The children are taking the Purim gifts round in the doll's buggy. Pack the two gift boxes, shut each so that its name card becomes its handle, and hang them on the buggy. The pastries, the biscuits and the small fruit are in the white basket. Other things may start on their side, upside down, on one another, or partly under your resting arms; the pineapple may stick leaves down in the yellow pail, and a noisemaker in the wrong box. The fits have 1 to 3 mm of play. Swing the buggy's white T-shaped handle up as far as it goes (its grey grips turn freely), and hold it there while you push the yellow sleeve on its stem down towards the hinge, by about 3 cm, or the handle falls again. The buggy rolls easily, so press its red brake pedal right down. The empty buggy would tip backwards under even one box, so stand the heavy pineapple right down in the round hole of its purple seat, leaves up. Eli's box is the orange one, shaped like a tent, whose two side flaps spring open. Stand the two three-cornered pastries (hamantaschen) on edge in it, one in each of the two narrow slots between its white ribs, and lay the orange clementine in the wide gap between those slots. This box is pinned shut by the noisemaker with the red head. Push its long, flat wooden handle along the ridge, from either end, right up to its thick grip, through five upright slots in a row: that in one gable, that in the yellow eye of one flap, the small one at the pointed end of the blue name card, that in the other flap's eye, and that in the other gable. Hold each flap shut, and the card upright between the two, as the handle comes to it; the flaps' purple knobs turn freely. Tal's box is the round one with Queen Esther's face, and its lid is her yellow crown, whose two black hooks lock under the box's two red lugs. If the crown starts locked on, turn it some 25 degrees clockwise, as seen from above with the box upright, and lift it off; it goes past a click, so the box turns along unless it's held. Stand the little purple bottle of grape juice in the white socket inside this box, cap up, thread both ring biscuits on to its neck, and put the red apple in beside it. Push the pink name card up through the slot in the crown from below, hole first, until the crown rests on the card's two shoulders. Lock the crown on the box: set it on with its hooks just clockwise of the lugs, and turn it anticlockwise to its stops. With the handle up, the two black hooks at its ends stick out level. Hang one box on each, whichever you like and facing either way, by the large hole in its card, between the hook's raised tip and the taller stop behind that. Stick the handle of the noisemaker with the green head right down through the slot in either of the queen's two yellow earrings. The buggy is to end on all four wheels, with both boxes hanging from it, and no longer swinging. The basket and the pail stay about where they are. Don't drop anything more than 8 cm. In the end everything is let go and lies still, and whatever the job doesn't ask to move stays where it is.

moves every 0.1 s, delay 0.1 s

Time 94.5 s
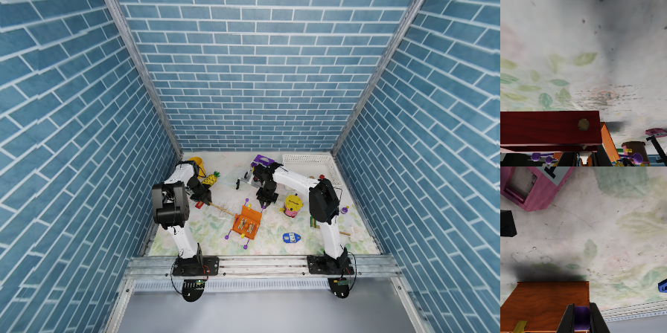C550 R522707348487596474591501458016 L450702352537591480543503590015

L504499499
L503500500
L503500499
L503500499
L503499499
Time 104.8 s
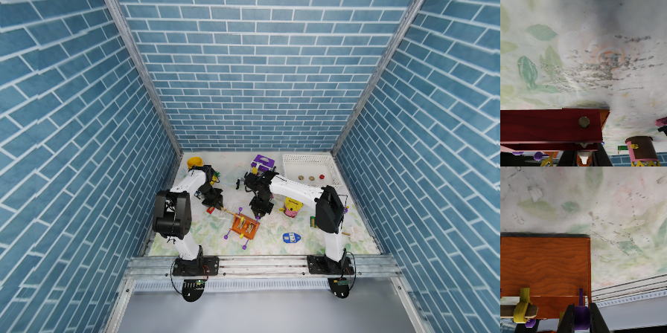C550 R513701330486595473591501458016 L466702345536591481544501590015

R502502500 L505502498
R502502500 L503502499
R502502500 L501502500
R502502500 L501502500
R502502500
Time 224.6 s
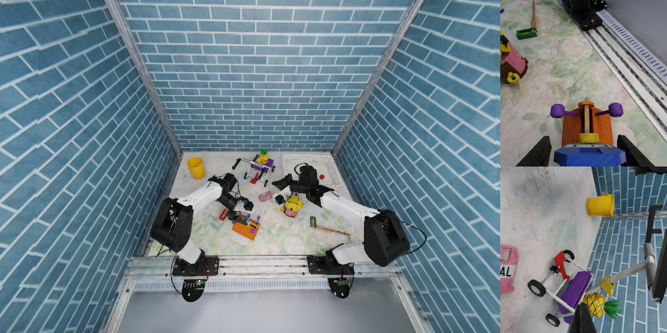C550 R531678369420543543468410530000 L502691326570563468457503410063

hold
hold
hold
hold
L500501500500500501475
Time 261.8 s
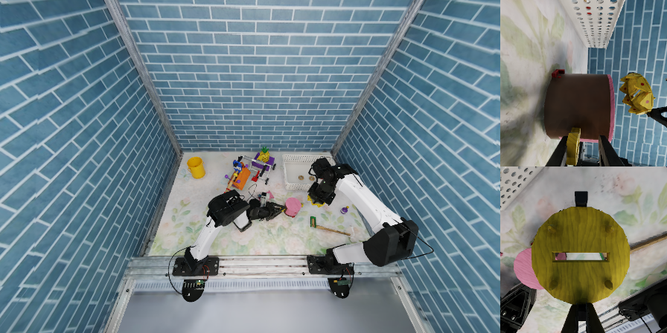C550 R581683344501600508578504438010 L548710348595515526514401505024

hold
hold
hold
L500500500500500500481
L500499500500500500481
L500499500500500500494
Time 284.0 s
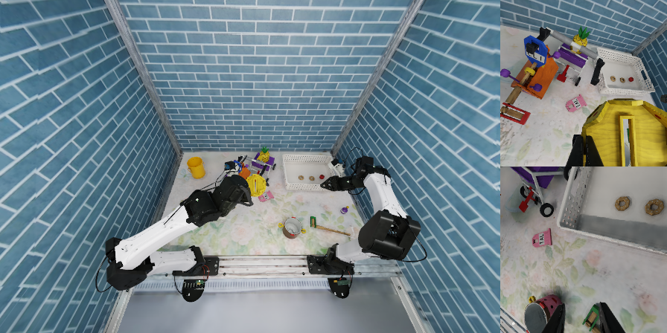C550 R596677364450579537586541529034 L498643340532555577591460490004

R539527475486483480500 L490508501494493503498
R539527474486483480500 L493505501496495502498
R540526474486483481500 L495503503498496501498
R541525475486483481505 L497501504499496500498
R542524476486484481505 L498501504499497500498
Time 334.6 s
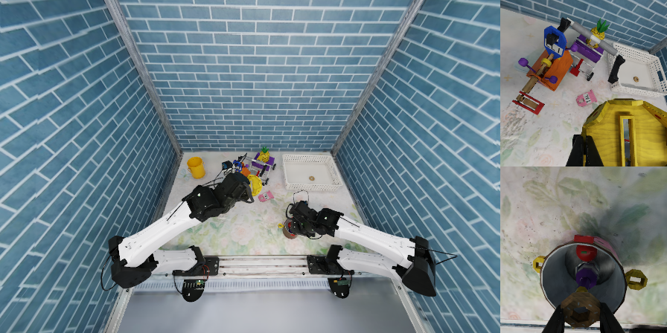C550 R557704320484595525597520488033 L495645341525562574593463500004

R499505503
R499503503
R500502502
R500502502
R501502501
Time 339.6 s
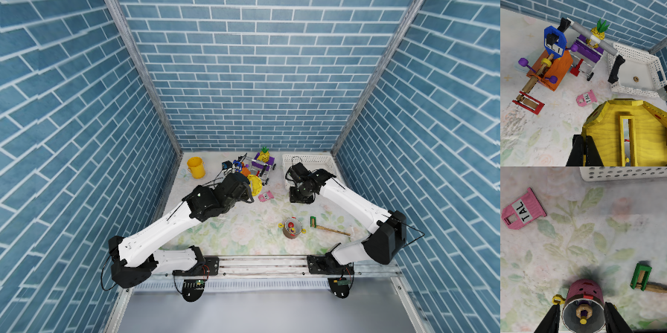C550 R559686349496597522600506495043 L495645341525562574593463500004

R514494545506490497500
R514495545506490498500
R515497544505490498505
R516498545505490498505
R515498545505490498500
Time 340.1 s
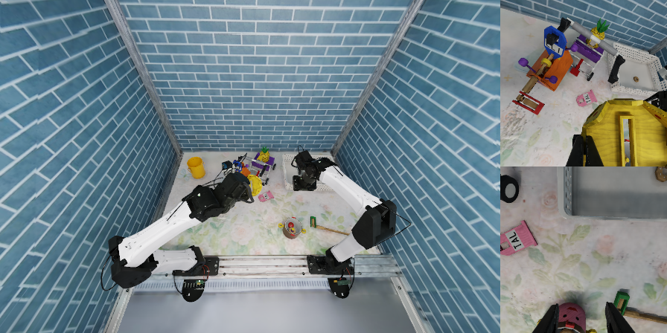C550 R566684365498597525600502502046 L495645341525562574593463500004

R517501544504490498500
R518502543504490498500
R519503542504490498500
R521506541503490498500
R522507541502489499500
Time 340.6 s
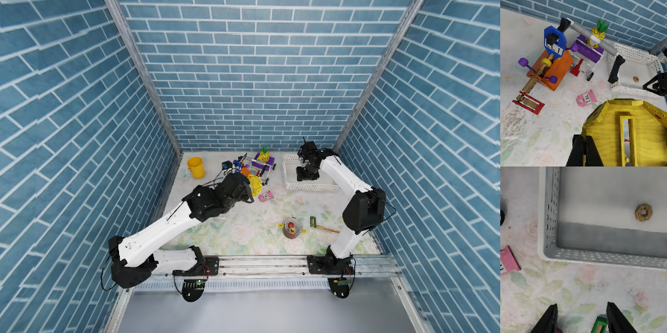C550 R574685381500596527599498510048 L495645341525562574593463500004

R523509539502489499500
R524513536500488499505
R525516532499488499505
R525518530498488499500
R527523524495488499500
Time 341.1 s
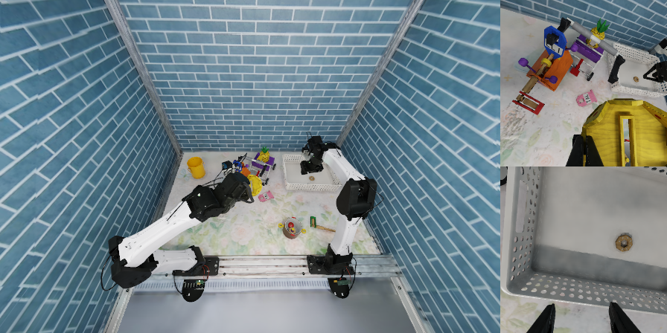C550 R584690396499597526598496519052 L495645341525562574593463500004

R528526520494487499500
R527528516493487500500
R526528512493488500500
R522526509493488501500
R518522507494489501500
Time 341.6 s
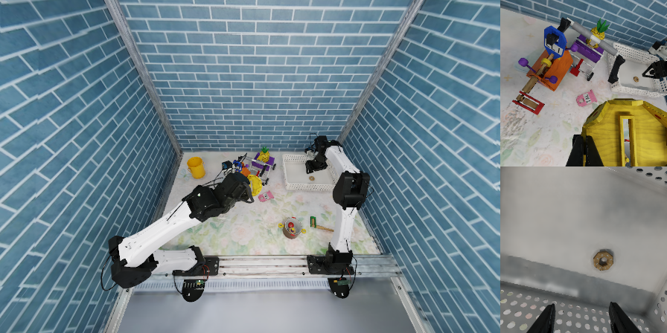C550 R596699404499598519595495530052 L495645341525562574593463500004

R514519505494491501500
R511516503495492501500
R509514501496494502505
R508513500496495502505
R507511500496496502500
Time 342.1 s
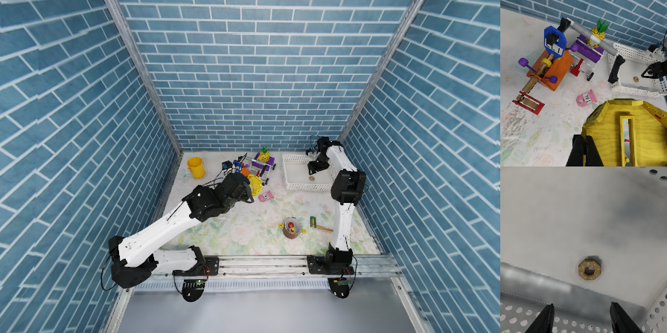C550 R602705407498599514592496538055 L495645341525562574593463500004

R506511502497496502500
R506512500496496502500
R506512499496496502500
R506511500497497502500
R504509498497498502500
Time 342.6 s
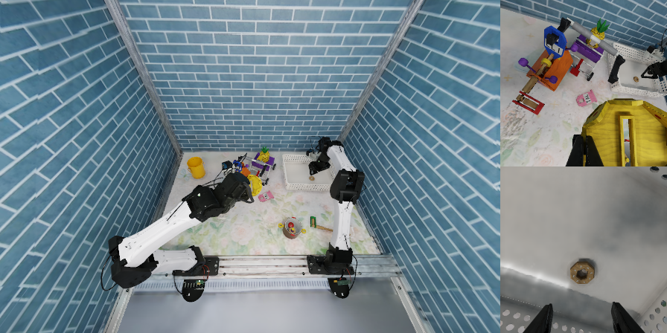C550 R604707409498599511591497541057 L495645341525562574593463500004

R502507498498498502500
R500506498498498502500
R500506498
R500506499
R500506499
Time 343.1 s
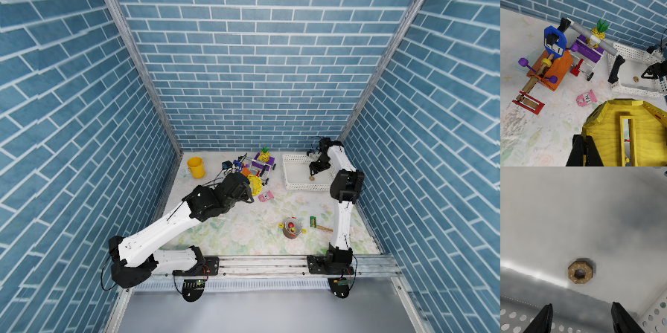C550 R605708408498599510591497542057 L495645341525562574593463500004

R500506499
R500504498
hold
hold
hold
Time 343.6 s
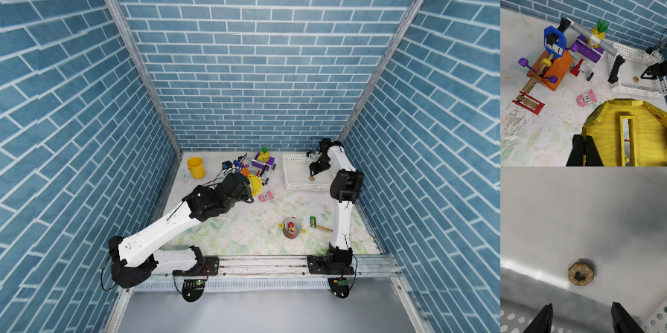C550 R605709408496599509590499543057 L495645341525562574593463500004

hold
hold
hold
hold
hold
R500498501
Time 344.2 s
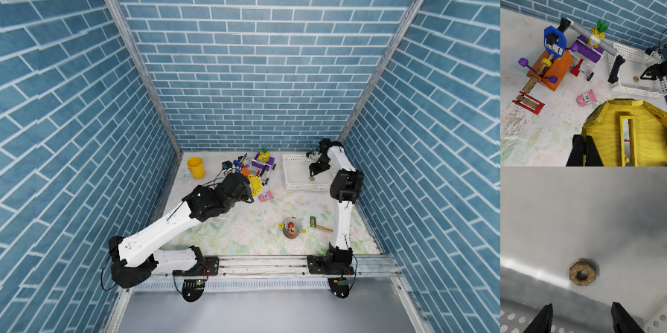C550 R605710408496600508590500543057 L495645341525562574593463500004

R499507502
R497515503
R497514503
R497513506502501500500
R497512508503501500500
R497514507503501500500
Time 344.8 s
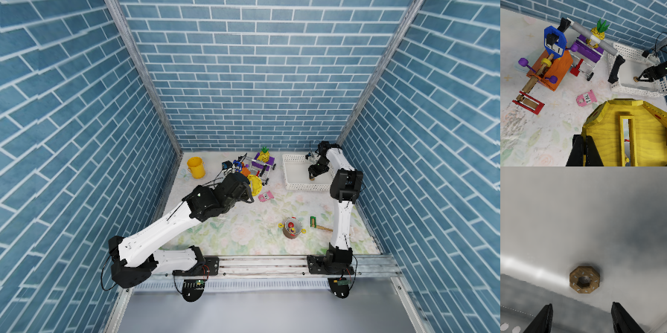C550 R605714407496600507590501543057 L495645341525562574593463500004

R497513506
R497511507
R497508508503501500500
R497508507
R497510506
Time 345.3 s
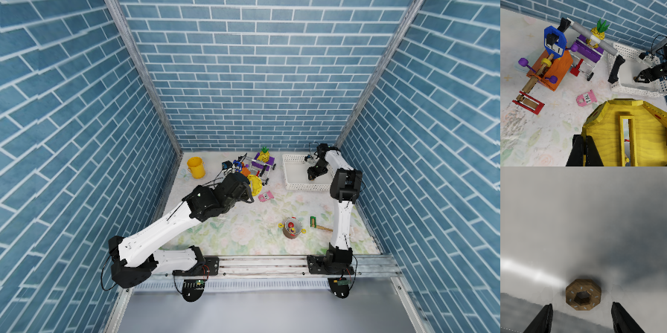C550 R605719408496600508590500543057 L495645341525562574593463500004

R496511505
R496509504
R496507503
R496506502
R496505502
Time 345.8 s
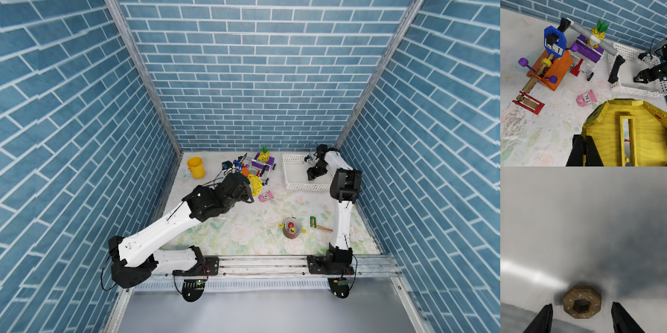C550 R605721408496600509590500543057 L495645341525562574593463500004

R496505502
R496504502
R497504502
R499502501
R499501501
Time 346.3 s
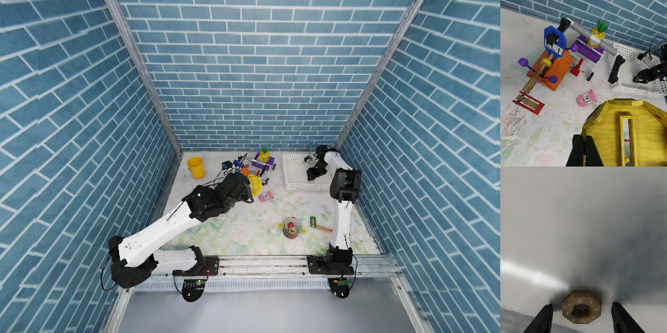C550 R605722408496600509591500542057 L495645341525562574593463500004

hold
hold
hold
hold
R499499500500500499467
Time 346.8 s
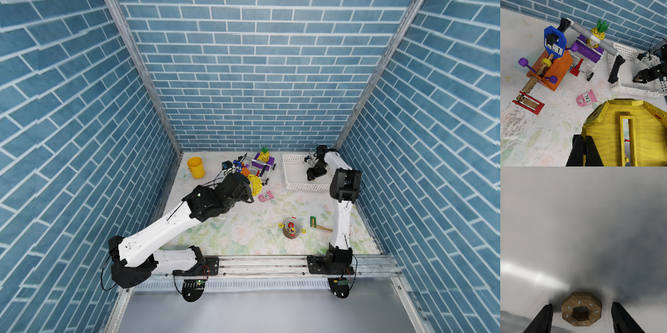C550 R605722409496600509591500542057 L495645341525562574593463500004

R500499500500500499467
R500499500500500499481
R500499500500500499491
R501499500500500499491
R501499501500500499491
hold
R501499501
R501499501
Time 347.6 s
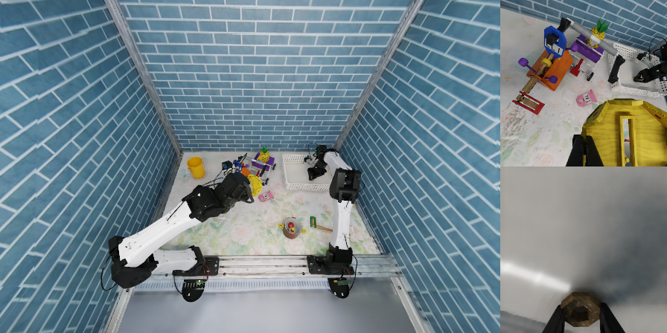C550 R605722409496600509591500542033 L495645341525562574593463500004

R501499501
R501499502
R501499502
hold
hold
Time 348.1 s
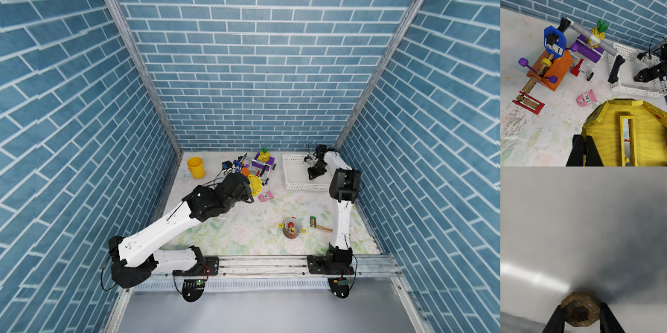C550 R605722409497600509591499542033 L495645341525562574593463500004

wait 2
R500489498
R500477498
R496457496
R491443492499501501490
R479439482498503501490
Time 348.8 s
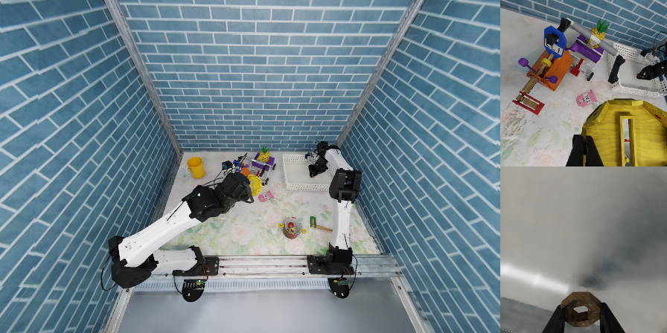C550 R605714411497599512591498541033 L495645341525562574593463500004

R468440472496504501490
R460446459496506502490
R458442454499508502490
R465447453503510502490
R473457456505511503490
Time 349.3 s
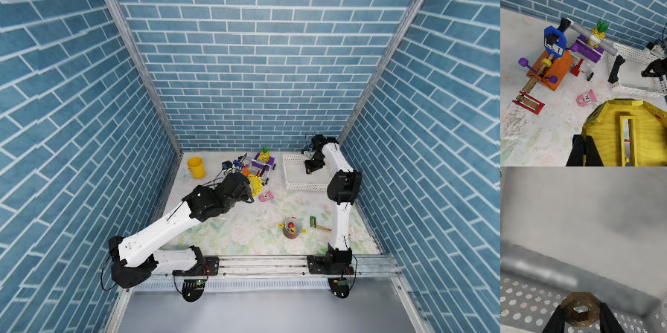C550 R591697402496600508592500538033 L495645341525562574593463500004

R478470460505512503490
R479479464506512504490
R478482467508512504490
R477481466509511505490
R478481466510511505490
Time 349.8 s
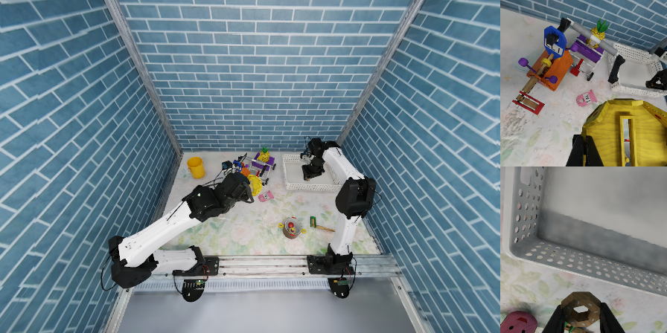C550 R583690385496600508596502528033 L495645341525562574593463500004

R478482466510512506490
R479485465509512506490
R480487465509512506490
R480489465509511506490
R481491464508511506490
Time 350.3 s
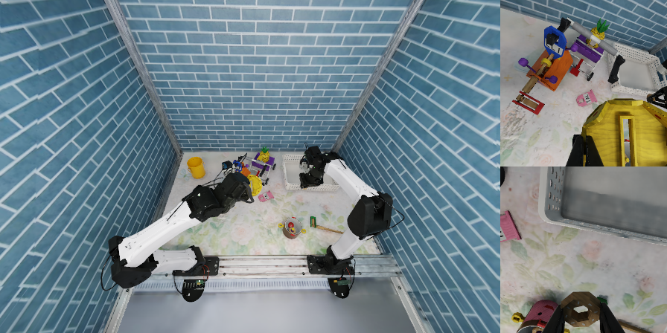C550 R573687367493598516599505516033 L495645341525562574593463500004

R481493464508511506490
R483495463507512506490
R484496463507512505490
R486498463506512505490
R487501463506512505490
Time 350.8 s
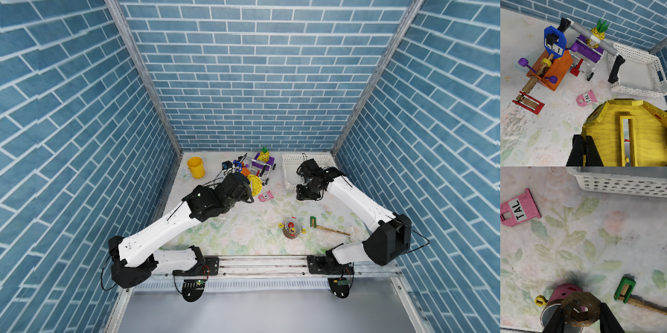C550 R565686350489597521599510508033 L495645341525562574593463500004

R489504463505512505490
R491508463504511505490
R493511465503510505490
R494514465503510505490
R495516468502509505490
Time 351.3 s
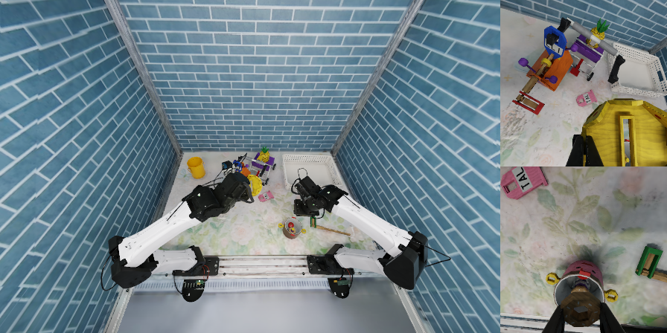C550 R560690333487596523599514501033 L495645341525562574593463500004

R496516473503509504490
R497515480503509504490
R497512485503508504490
R498508491503507504490
R499508497504506503490
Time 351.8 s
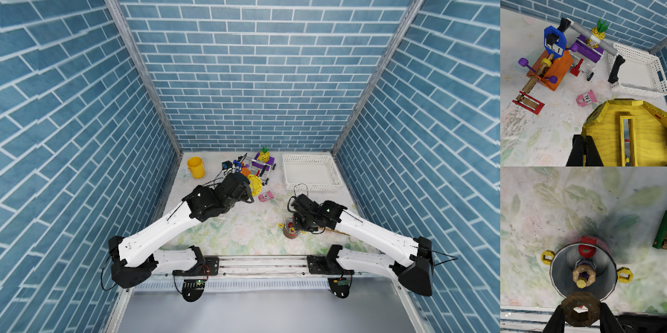C550 R558697320486597522599516495033 L495645341525562574593463500004

R500509501504504503490
R500510503504503502490
R500509504504502502490
R499507504504502502490
R499508503504501502490
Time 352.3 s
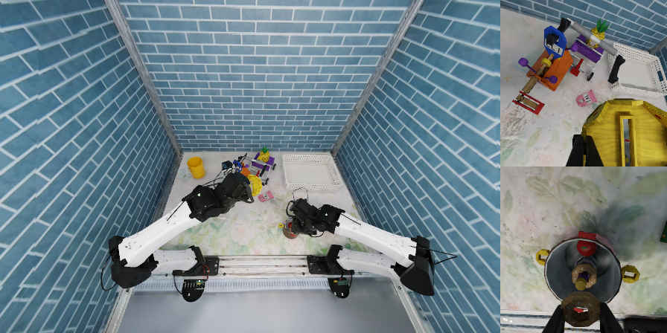C550 R557701319485596522598517492033 L495645341525562574593463500004

R499509503504501502490
R500507503504501502490
R500503504504501502490
R500500504504501501490
R501500504504501501490
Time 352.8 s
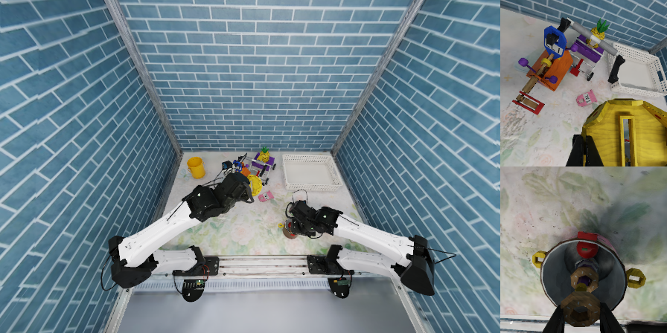C550 R557703319485596522598518491033 L495645341525562574593463500004

R502500503503501501490
R502500503503501501490
R502500502
R501499502
hold
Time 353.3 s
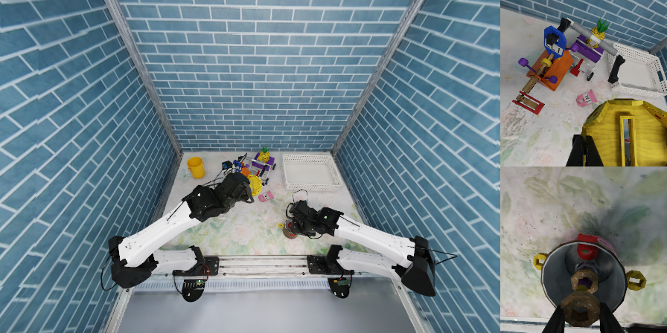C550 R557703320484596525598519491033 L495645341525562574593463500004

hold
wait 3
R500503500
R499505501
R499507501
R498507502
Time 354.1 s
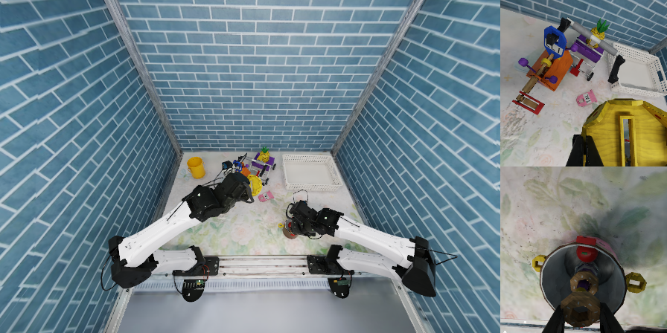C550 R557704320484595526598519491033 L495645341525562574593463500004

R498505501
R498504501
R498502501
R499502500
R499502500
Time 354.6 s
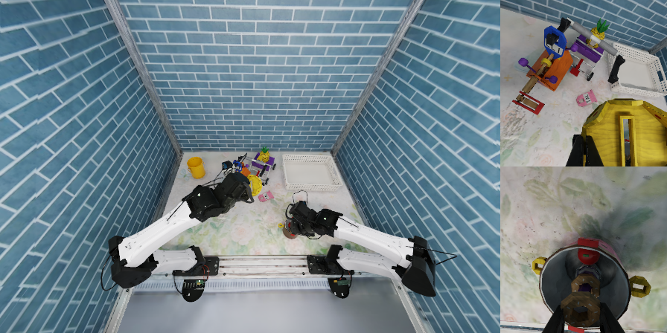C550 R557705320483595526598520491033 L495645341525562574593463500004

R500502500
hold
hold
hold
hold
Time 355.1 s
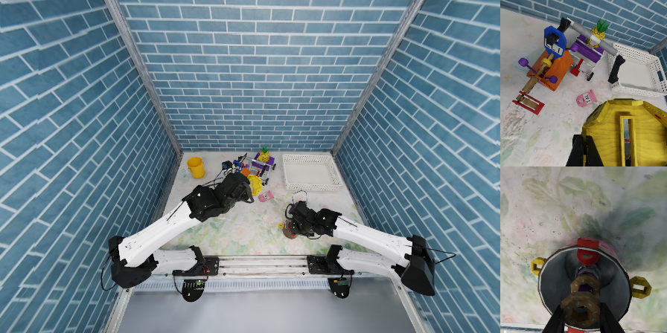C550 R557706320484595526598519491033 L495645341525562574593463500004

R500502500
R500503501
R500505502499500499490
R500506502
R500505501496500496490
R500504501494499494490
R500503501492499492490
